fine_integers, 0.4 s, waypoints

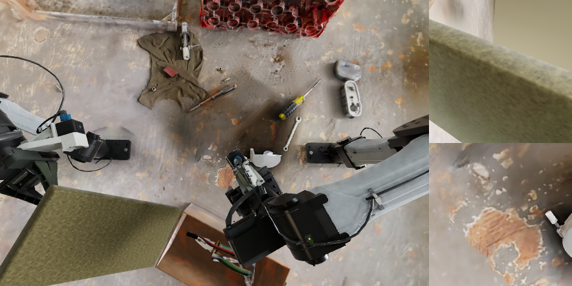R -96 -66 187, 33 27 -90, 57 -82 -4, 65. L -130 265 376, -72 -69 -6, -4 -4 100, 0. Camera -82 -3 715, 16 2 -99, 2 -100 -2
-9560,-6621,18670,-27839,-8537,-6082,6476,-13031,26460,37615,15295,-6542,-6189,0

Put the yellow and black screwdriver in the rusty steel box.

1390,-14621,15017,-30389,-161,-6166,6612,-13069,26494,37547,15338,-6507,-6119,0
